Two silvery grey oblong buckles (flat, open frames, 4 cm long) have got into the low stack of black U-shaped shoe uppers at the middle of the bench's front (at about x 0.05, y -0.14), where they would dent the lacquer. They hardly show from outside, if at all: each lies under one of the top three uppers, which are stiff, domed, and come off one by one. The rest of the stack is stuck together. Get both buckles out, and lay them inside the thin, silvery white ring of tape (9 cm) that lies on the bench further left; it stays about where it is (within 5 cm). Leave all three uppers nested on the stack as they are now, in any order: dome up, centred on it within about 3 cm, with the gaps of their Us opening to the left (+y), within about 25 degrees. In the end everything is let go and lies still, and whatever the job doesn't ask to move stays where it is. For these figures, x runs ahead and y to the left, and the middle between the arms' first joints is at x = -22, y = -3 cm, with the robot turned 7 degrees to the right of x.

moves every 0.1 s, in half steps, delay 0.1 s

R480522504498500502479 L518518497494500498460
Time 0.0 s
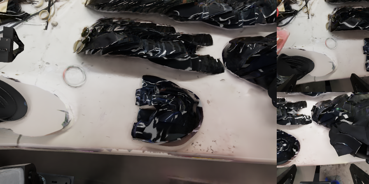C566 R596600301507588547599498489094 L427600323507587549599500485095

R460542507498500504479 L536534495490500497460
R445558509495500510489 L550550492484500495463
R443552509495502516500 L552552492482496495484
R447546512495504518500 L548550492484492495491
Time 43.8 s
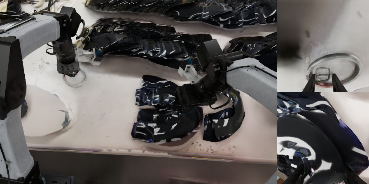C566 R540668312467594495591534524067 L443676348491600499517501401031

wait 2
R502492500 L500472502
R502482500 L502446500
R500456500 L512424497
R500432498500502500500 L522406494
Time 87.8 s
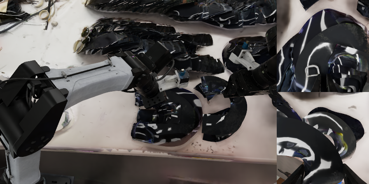C566 R575652314469595496593531520067 L522667316543590499521489403012

L493500517506496503500
L495496514506496502500
L495490512506496502500
L495484510508496499500
L495478510508496499500
L497472518510494497500
L504468528509494493500
L511468533511494493500
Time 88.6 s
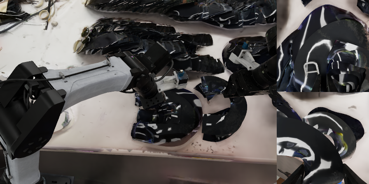C566 R575652314469595496593531520067 L521667315541591499522489403012

L513468539511494491500
L519468541513496491500
L519468541513496491500
L519468541513496491500
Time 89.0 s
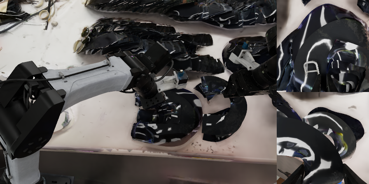C566 R575652314469595496593531520067 L521666315541591499522489403012

L517472537511496491500
L515474535511496491500
L515476535511496491500
L515476535511496491500
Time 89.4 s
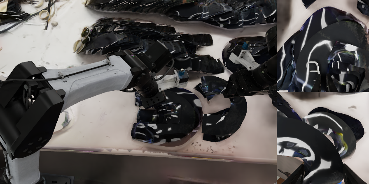C566 R575652314469595496593531520067 L521666316541591500522490403012

L515478533509496491500
L514482523507498493500
L509490513506500496500
L504498504
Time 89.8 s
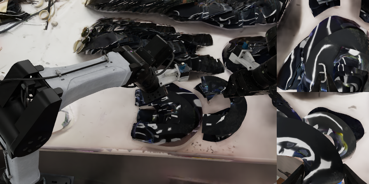C566 R575652314469595496593531520067 L523663320544590504523493403012

hold
hold
L500504496
L498504496
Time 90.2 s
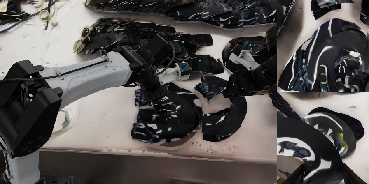C566 R575652314469595496593531520067 L523663320545589505523494403012

L498504496
L498504496
L498504496
L498504496
L498504496
L498504496
L498504496
L498502496
L500500498
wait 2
L500500502485498507526
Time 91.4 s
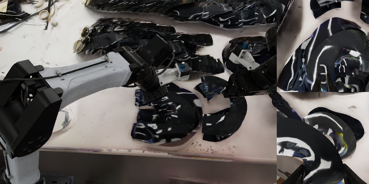C566 R575652314469595496593531520067 L523663320545589505523493403012

L500502504469498513526
L504502506455498518515
L496510500445498520500
L483516485440498525500
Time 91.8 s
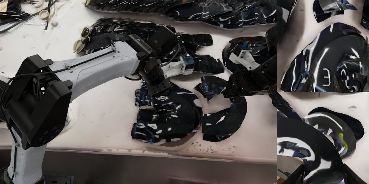C566 R575652314469595496593531520067 L526661324541591497524485404037

L478516474436500527500
L477510468450500522500
L477508462461500517500
L475504460473500512500
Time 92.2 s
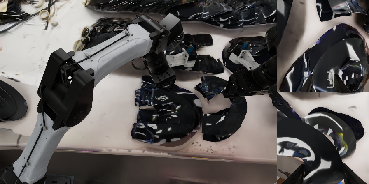C566 R575652314469595496593531520067 L526663326534592479527469409037

L486500471480500506500
L493502483486500503500
L497502488490500501500
L497504492492500501500
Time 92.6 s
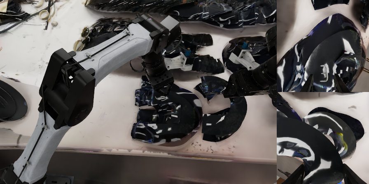C566 R575652314469595496593531520067 L524663323530591472528464411037

L498504496
L498504498
hold
hold
